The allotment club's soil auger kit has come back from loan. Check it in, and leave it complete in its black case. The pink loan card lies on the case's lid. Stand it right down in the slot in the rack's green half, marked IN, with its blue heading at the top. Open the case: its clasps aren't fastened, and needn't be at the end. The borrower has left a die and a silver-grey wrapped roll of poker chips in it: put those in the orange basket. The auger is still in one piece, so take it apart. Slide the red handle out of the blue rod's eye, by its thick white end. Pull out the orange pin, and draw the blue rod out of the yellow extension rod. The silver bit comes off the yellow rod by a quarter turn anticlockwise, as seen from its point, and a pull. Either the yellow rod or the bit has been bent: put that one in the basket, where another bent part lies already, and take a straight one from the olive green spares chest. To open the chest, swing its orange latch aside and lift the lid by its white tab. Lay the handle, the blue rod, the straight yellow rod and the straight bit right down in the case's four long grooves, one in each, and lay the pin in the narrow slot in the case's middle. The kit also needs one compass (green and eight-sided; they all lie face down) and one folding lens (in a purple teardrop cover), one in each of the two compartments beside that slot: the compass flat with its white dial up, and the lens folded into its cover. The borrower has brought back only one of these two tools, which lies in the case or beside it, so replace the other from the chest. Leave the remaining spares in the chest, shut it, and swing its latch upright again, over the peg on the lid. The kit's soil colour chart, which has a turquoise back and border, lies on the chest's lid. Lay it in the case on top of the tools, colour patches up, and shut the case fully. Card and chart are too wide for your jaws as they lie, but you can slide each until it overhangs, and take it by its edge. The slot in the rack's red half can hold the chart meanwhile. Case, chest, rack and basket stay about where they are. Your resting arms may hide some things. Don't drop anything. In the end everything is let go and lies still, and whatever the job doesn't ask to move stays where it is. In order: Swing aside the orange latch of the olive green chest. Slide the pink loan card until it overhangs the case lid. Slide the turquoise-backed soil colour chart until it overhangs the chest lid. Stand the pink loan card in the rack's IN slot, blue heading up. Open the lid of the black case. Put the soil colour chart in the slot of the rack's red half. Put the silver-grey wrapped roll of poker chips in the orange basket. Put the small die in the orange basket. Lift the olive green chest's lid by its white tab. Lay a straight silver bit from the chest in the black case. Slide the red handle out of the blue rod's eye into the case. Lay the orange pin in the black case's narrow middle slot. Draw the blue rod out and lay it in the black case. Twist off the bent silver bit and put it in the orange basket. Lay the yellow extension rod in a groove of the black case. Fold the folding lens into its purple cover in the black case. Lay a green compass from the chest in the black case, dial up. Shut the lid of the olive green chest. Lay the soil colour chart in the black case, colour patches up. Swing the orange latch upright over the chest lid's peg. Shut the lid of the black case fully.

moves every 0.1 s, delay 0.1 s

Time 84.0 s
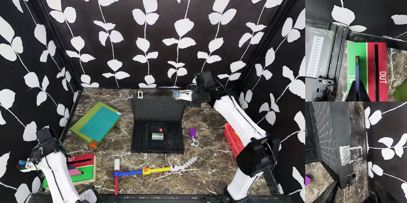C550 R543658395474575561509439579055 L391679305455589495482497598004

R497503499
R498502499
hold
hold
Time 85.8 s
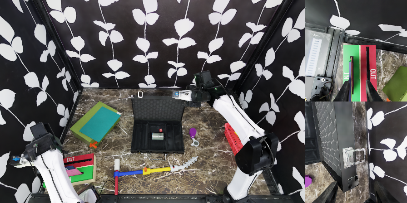C550 R542659395473576559508441580055 L391668307452588501483489598026

L502487520497515504500
L500489532495521506500
L497488539494523509500
L494489540493523511500
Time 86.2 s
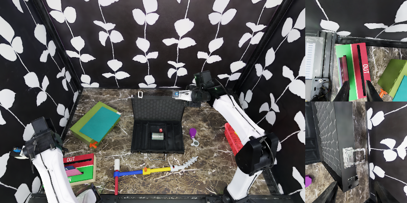C550 R542659395473576559508441580055 L393664315451587510501490599027

L493488542494523513500
L494487542495523515500
L495485542496522516500
L498486543496522516500
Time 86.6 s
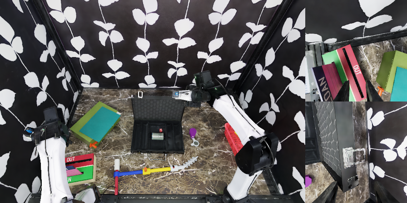C550 R542659395473576559508441580055 L393663328447583516527498596027

L500487544496522516500
L504488544496522516500
L506488543497523517500
L509488543497522517500
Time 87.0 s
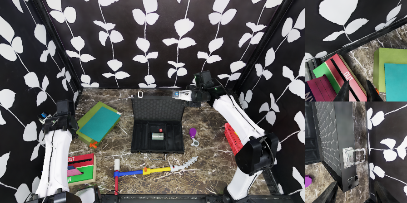C550 R542659395473576559508441580055 L397663342443578526550508586027

L511488543498522517500
L514491543497522517500
L516491543498522517500
R504491493 L518491542498521518500
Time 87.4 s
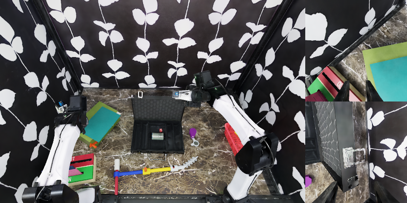C550 R542659395473576559508441580055 L402662352441573536566517573027

R507483487 L520493540498521519500
R504483478499506502500 L523495537498520519500
R500482472498511505500 L525497535498520519500
R493494472496518507505 L527500532498519520500
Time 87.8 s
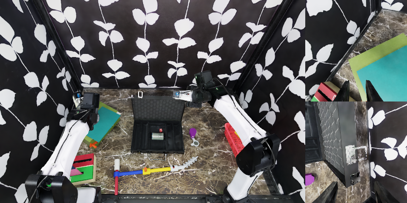C550 R543656392474576560512441580055 L413662365442564549579531553027

R486513474493522509505 L529502530498519521500
R484529478489526509506 L531503528499518521505
R486533483489529509500 L531502527499518521505
R486529487491530510505 L531502524500517522500
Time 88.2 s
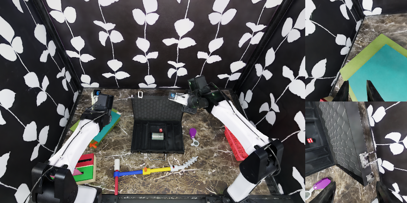C550 R537659385478578559528448580062 L423664373443558559582546535030

R486531488492531510500 L531503521500516522500
R485536488491531510505 L531505516500515523500
R485537489491531510500 L530506514501514524500
R485536489491531510505 L528507510501512525500
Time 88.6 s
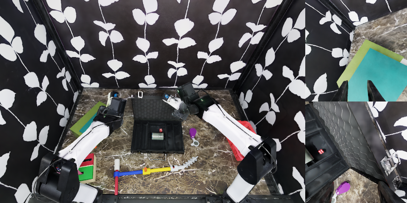C550 R530666380484581557553459574068 L435667378445548568576562517031

R485535488491531510500 L527508507502511525500
R485535487491531509505 L524509503502509526500
R486536485490531509500 L520510499502508526500
R486535484490530508505 L514512494502505526500
